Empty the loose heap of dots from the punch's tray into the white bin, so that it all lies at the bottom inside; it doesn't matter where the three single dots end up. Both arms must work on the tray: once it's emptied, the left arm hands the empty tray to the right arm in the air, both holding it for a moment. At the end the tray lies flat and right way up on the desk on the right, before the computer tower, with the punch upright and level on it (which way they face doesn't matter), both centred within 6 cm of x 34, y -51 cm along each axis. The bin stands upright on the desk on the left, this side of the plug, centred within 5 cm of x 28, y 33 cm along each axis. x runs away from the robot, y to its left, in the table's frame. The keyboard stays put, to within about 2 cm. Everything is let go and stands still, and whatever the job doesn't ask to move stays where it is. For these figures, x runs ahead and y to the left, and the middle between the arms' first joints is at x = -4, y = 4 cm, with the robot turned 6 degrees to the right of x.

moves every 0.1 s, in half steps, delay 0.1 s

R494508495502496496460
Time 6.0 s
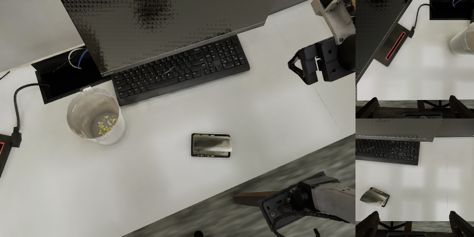C573 R565616316483588544592499539093 L402615247482588544591499541093

R485516489501492494460
R471534473502482486468
R459542460508474479488
R468532465510478483493
R471530468513478482500
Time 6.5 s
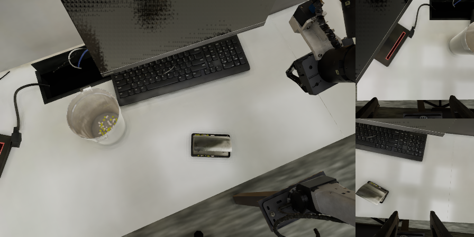C573 R559624310485590540586492551042 L402615247482588544591499541093

R468532474514476480500
R466536473511476481500
R465538472512476479500
R465540472513476477500
R466536473512478479500
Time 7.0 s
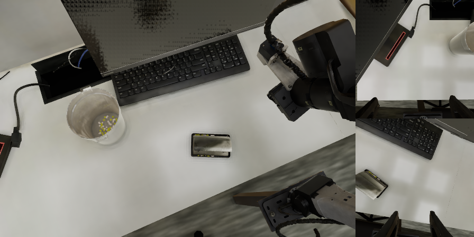C573 R551633304489590542573479565042 L402615247482588544591499541093

R469538472512478479500
R467540471514478480500
R471534473513480482500
R469536472513480482500
R466538473514480480500
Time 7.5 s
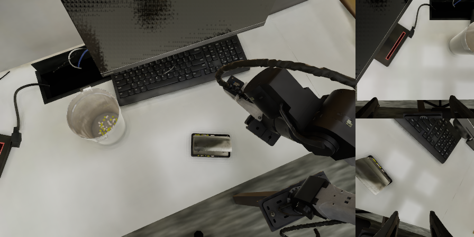C573 R543643296493590544555467577042 L402615247482588544591499541093

R470540475511482481500
R468546474510480478500
R464548474512480479500
R466544475511480481500
R466546473510480478500
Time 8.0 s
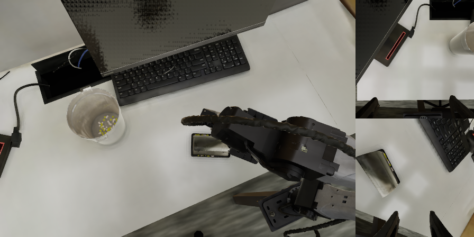C573 R534653289496588547533457584042 L402615247482588544591499541093

R466544475512480479500
R468542474511480481500
R474540476509482482500
R479530483510486485500
R483526485509488486500
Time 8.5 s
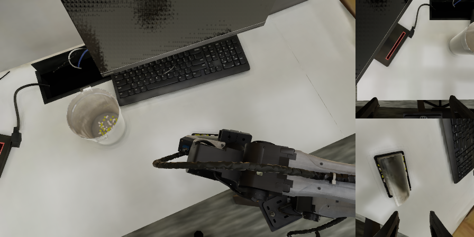C573 R527661283499587550515451586042 L402615247482588544591499541093

R488522488509490486500
R494518490508492488500
R496514494507494490500
R501512494505494489500
R501512494505494489500
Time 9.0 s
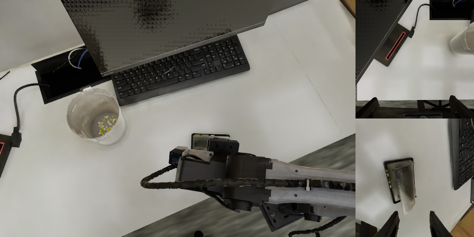C573 R523665281499585552508448585042 L402615247482588544591499541093

R502514492505494489500
R499514493505494489500
R503510495505496489500
R507506499504498491500
R509500500505498494500
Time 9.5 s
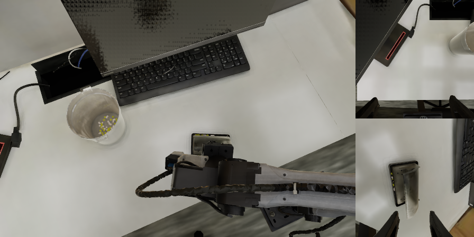C573 R521667279500585552503448585042 L402615247482588544591499541093

R510498503504498495500
R511498501504498495500
R511498501503498493500
R511498501503498495500
R509498500
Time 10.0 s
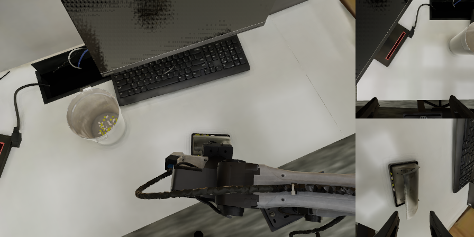C573 R522667279500584554503446584042 L402615247482588544591499541093

R507498499
R507500499
R504500500
hold
hold
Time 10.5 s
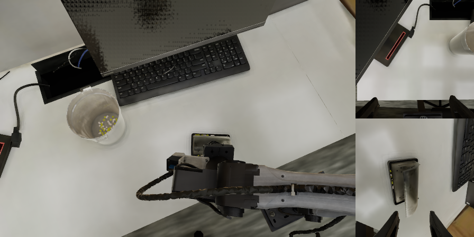C573 R523667279502584554501446584042 L402615247482588544591499541093

hold
R501512507
R505526513
R506546525
R502552532
R493540528501502507500
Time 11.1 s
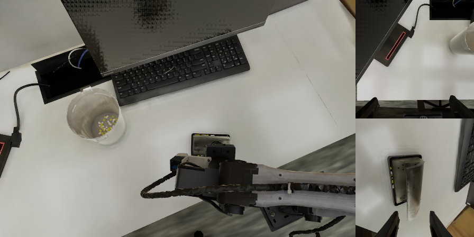C573 R526673281504584554499446584042 L402615247482588544591499541093

R483534525501500507500
R479532525501500507500
R485538526
R490534522
R488528516
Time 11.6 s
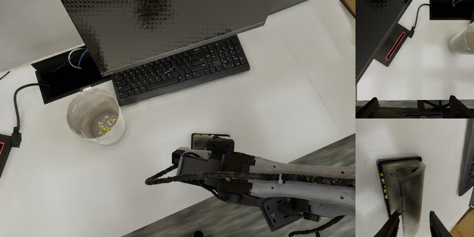C573 R526679285503584554500446584042 L402615247482588544591499541093

R486524515
R490524515
R492526516
R494522513
R492522512
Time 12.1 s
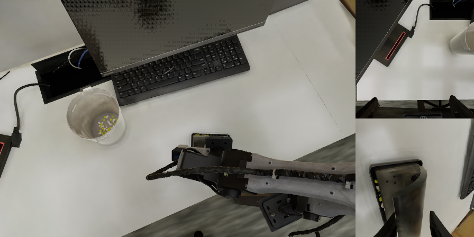C573 R526682287503584555500445584042 L402615247482588544591499541093

R493520510
R494518508
R495516506
R494512504
R496512505
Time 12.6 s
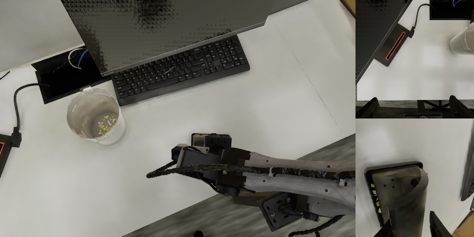C573 R525683288502583555500445583042 L402615247482588544591499541093

R496512503
R496512503
R496510503
R497506501
hold
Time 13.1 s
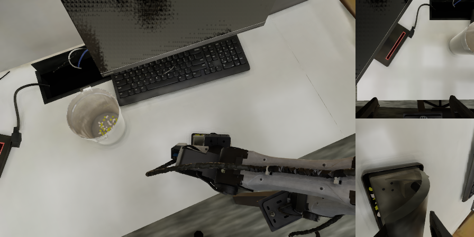C573 R525684289502584555500445584042 L402615247482588544591499541093

hold
hold
hold
hold
R500500500500500500494 L509504500502502501500
R500500500500500500494 L515506501
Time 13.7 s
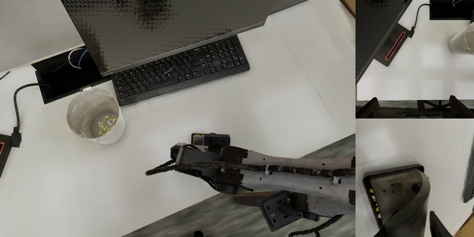C573 R524684289502584554501446584039 L402616247482588543591499541093

R500500500500500500489 L538512500506504505500
R500500500500500500489 L555512502511506510500
R500500500500500500489 L571516501518508513500
R500500500500500500489 L570514502522506515500
R500500500500500500489 L548508505519502511500
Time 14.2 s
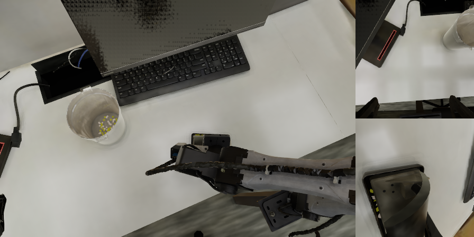C573 R524684289502584554501446584026 L415622246483586548595501532093

R500500500500500500494 L546508511519500511500
R500500500500500500494 L550512515521500512500
R502500501500500500494 L546514511517498510500
R502498501500500500504 L548510507519498511500
R501496498 L548508510523496513500
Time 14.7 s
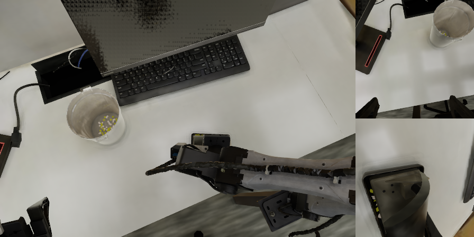C573 R524684289502584554501446584026 L428626247483581556597504524093

R500494500 L540510508519494511500
R500486500 L542510509520494510500
R498478499499504502500 L543508512523492511500
R498476499 L540508510520494510500
R498472499497512505500 L542510509522494510500
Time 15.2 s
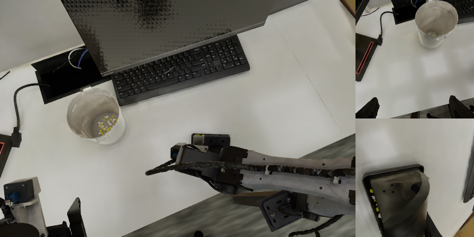C573 R525684288503585553501447585026 L443633247484576563599510513093

R496468503496522509500 L541508511524490509500
R494466504497522510500 L538508509523492509500
R490466506498530514500 L544508510523492509500
R491470505498538514500 L545510513524492509500
R493474505496536513500 L541508511523494509500
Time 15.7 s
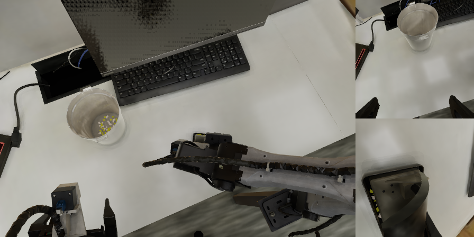C573 R525682288506587549513451586025 L455636248483568571598514510093

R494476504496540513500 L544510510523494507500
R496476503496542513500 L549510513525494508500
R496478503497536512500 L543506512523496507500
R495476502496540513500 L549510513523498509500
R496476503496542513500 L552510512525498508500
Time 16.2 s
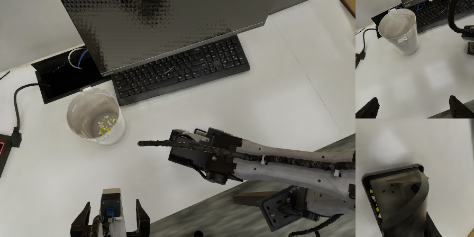C573 R525680288511590543534456583025 L467642249483562577598520506093

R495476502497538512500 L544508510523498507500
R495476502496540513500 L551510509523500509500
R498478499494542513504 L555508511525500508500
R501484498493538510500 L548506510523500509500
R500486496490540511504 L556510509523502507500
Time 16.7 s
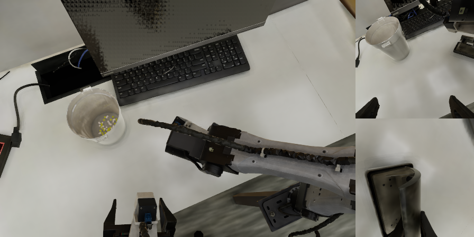C573 R525677289514592537555461574015 L481648249484554583597526501093

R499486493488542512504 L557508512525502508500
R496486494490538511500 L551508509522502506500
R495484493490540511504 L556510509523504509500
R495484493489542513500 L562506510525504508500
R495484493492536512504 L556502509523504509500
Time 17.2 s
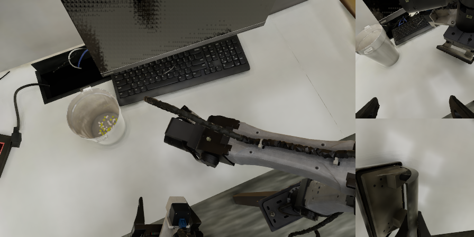C573 R525677288517594528573469561007 L493653250487546588595530499093

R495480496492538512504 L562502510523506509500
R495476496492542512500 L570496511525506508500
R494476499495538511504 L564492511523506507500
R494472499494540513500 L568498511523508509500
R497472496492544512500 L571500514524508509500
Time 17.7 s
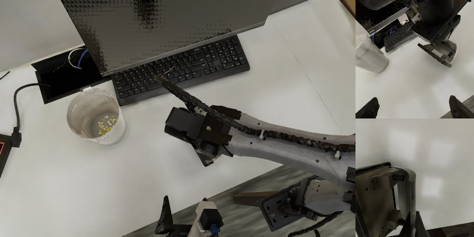C573 R525675287516597520586477545004 L505659251490539592593536495093

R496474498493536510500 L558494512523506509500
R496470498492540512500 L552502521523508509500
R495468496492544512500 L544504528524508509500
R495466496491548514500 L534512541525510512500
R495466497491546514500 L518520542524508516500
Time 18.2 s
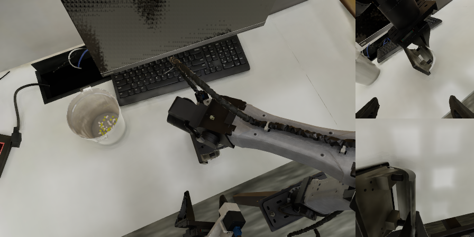C573 R525673287513599510596485524004 L516664254497529596590542490093

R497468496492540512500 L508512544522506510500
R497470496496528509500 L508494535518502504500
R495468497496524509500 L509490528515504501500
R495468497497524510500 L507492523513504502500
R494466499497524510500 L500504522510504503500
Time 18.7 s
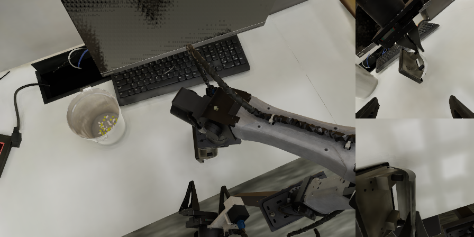C573 R525672286511599503599489506004 L517666260500520598588547491093

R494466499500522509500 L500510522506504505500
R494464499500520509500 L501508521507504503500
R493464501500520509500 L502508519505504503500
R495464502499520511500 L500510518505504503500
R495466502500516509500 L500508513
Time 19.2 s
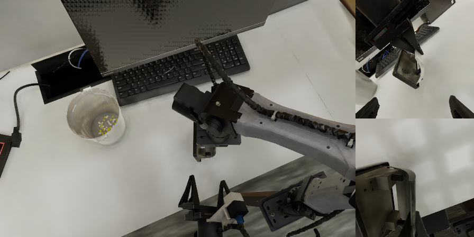C573 R525671286509600499599491495004 L517668263502516599586550490093

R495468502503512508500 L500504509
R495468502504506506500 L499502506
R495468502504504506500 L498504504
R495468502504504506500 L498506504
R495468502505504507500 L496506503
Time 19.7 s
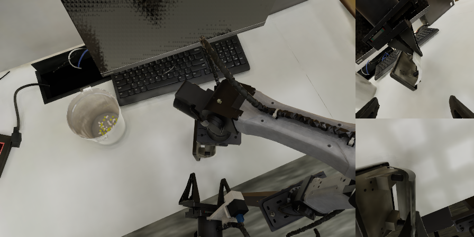C573 R525670286508600498599491492004 L518668264503515599586550490093

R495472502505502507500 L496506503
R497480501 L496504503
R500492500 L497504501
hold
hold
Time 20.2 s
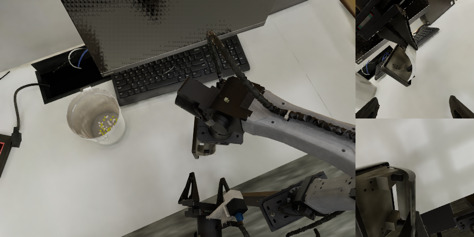C573 R524666286505600500599495490004 L517669264502515599586550490093

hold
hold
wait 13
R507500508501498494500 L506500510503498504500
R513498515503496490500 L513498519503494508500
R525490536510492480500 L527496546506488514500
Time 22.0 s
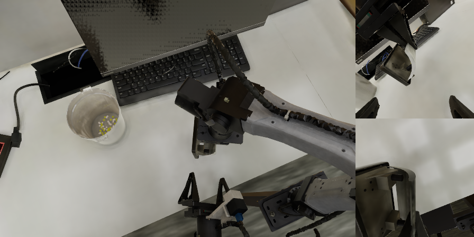C573 R525666287506600501599494491004 L518670264502516599584553490093

R536480555514486471500 L539486567509482518500
R530480548512488475500 L525486554508484515500
R539478552514486471500 L522488555508482520500
R547478554515484465500 L523490558510480525500
R545480550511484468500 L527488555510482520500
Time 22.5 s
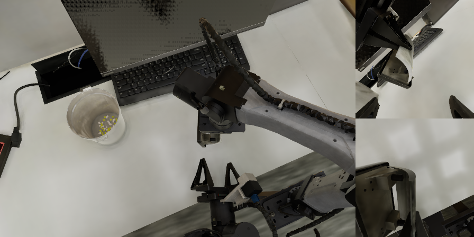C573 R529664296519598510598482496004 L525670276493510599579561499093

R547476558515482465500 L527488559510480520500
R548474556515482465500 L525484559510478520500
R546474553515484465500 L529482556511480519500
R543476549513486468500 L521484550509482518500
R539480543510486469500 L512486539507484517500
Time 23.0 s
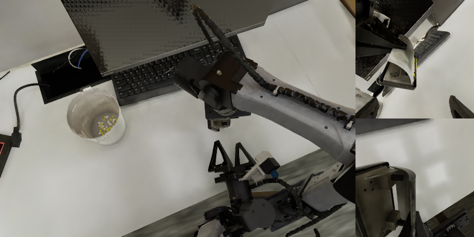C573 R535661306533592521594466502004 L532670287482503598570570511093

R535480539509488473500 L512486535506486514500
R529482532508490475500 L511486532506488512500
R525484527508492479500 L508488526505488509500
R523484522507494481500 L506488520504490506500
R523486522506494483500 L505490518503492504500
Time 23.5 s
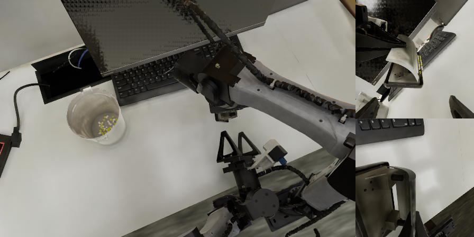C573 R539659311540587527590457505004 L535669293476498597564575517093

R521486521505494485500 L505490518503492504500
R520486523505494485500 L507492519503492504500
R518486522505496485500 L507494519503492504500
R516488519504496487500 L502496514503494504500
R514490513503498488500 L500496509
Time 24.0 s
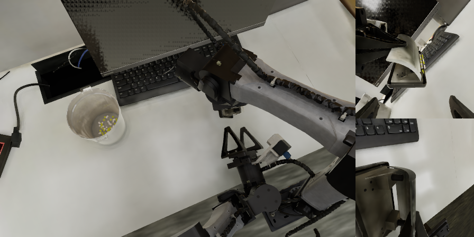C573 R541658313543585530588453506004 L537668296474496596560577520093

R511492510503498490500 L497494505
R512492508503500490500 L500492504
R510492507502500492500 L500492504
R510492507502500492500 L500494504
R508494506501500494500 L500496504
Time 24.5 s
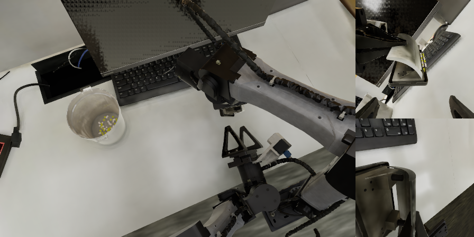C573 R541657314545584531587451506004 L537668296473495596560578521093

R507494503
R505496503
hold
hold
hold
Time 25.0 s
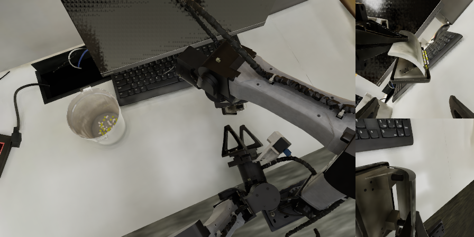C573 R542657315547583531586449506004 L536668296472495596560577522093

hold
L494496517501502498500
L487492532502502496500
L484490548
L486488553
L493490548
L503498530498506499500
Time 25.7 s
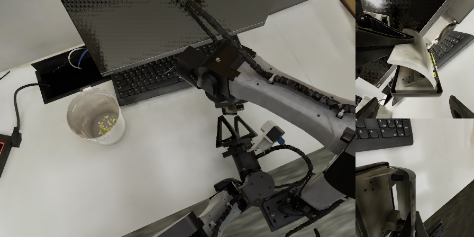C573 R542657315547583531586449506004 L531666304469494595561575524093

L508502524497508501500
L510504520497508501500
L508504521497508501500
L503506521
L501508521
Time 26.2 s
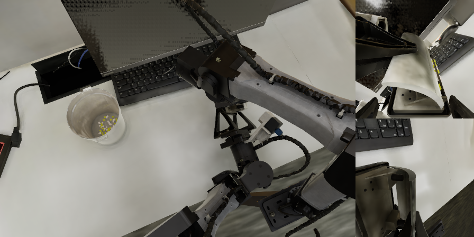C573 R542657315547583531586449506004 L531665308470495595562575523093

L505508513
L507506512
L507506512
L508504511
L505506509
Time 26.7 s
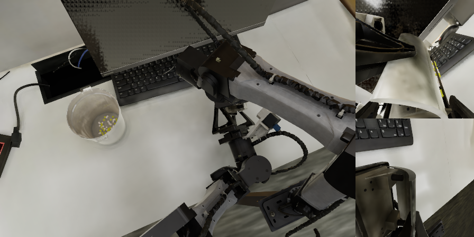C573 R542657315547583531586449506004 L531665311471495595562575523093

L506506505
L507506503
L508506502
L508506502
L506506501
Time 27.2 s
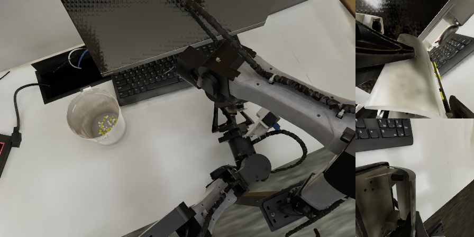C573 R542657315547583531586449506004 L531665311471496596562576522093

L504504502
hold
hold
hold
L498498499500498500494
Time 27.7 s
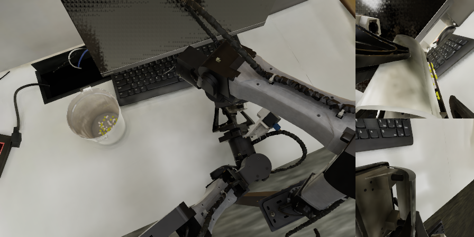C573 R542657315547583531586449506004 L531666312473496596562576521093

L498498499500498500494
L498498499500498500489
L498500499500498500489
L498500499500498500489
L498500499500498500489
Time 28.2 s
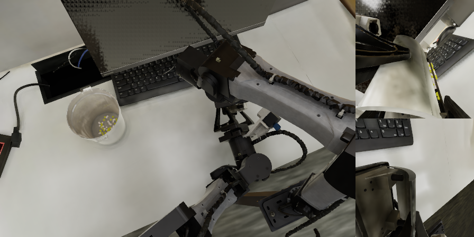C573 R542657315547583531586449506004 L531666312473496596562576521077

L498500499500498500489
L498500499500500500489
L498502499500500500489
L500500500500500500494
L500500500500500500494
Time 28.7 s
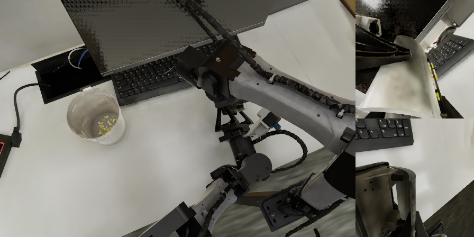C573 R542657315547583531586449506004 L531666312473496596562576521068

L500500500500500500494
L500500500500500500504
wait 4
R507494499
R513488500
R521484499
R525478499
R529472499
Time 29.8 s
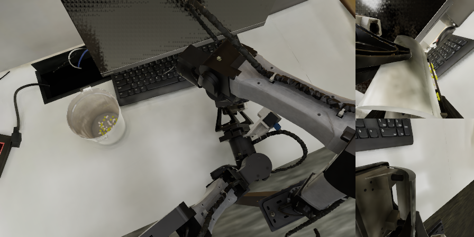C573 R543657315547583530586449507004 L532666312473496596562576520068

R532468498
R533466496 L495500497
R536464495 L493502497
R538464494 L493504497
R540462495 L493506497
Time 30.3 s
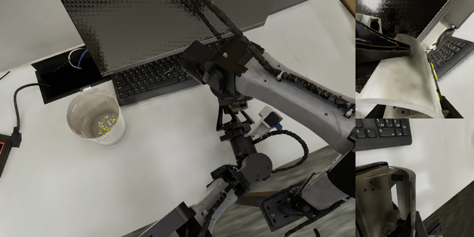C573 R545655315546584529586450508004 L532665312474496596562576520068

R536466495504502495500 L493504497
R525478494 L499504497
R519484493503498495500 L506500501
R515484496504498495500 L508496502
R515484496504498495500 L508496502
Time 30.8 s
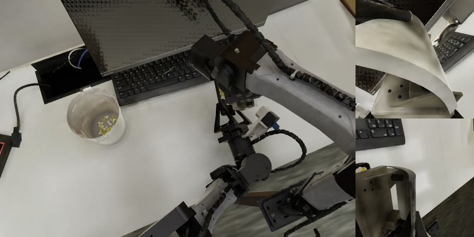C573 R548653315546584529587451506004 L530666311470496595561576522068

R515486496504498495500 L508496502
R513486495 L506496501
R512492494 L506498501
R507498495 L506498501
R504504497 L504498502
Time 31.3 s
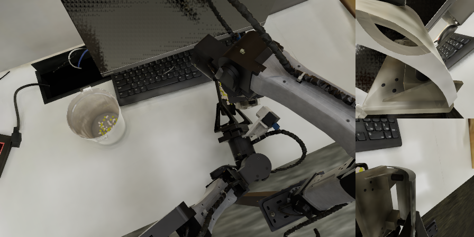C573 R549650315547583531586449506004 L531666311472496596562575522068

hold
hold
hold
hold
R499498515 L503498495
R500492529 L503500488
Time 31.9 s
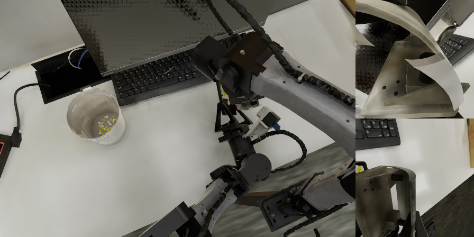C573 R550650315547583531586449506004 L531666312472496596562575521068

R513488551502494496500 L503500475
R523484569505488494500 L498500463
R547494569509474486500 L479490457500500496500
R557500565514464480500 L463468456502500487500
R546500548512468484500 L463446471504498482500
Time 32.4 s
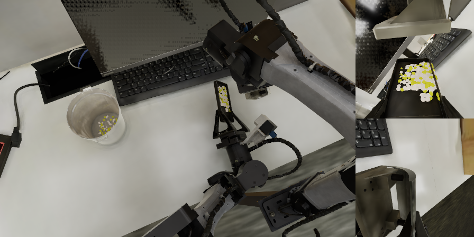C573 R558650323550579535581443512004 L529674306474499597558580516068

R539490548516466485500 L451410486510498469500
R535484557521464488500 L440402491510498465500
R541492553519466487500 L429414490507498468500
R547494549520466485500 L419420497505498467500
R545496550522464486500 L419430499504500469500
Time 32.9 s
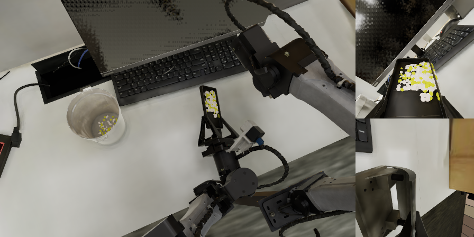C573 R571652326551572547570434525004 L518663302474501597569570518068

R539498548524464487500 L422438496500502471500
R539496548524462487500 L425438495500502471500
R538494551527460486500 L423438494500504473500
R536494550528462489500 L426442493501504474500
R532492553527460491500 L422444491500504473500
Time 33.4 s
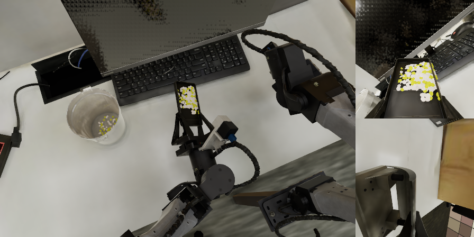C573 R585658326550564558556425535004 L502654301475505597579559517068

R529490556528456491500 L422446491499504475500
R525486559530456492500 L425448491499504475500
R526482557533454491500 L423446490499502475500
R524476560536450490500 L423450490499504475500
R522470561536450490500 L424456488497504479500
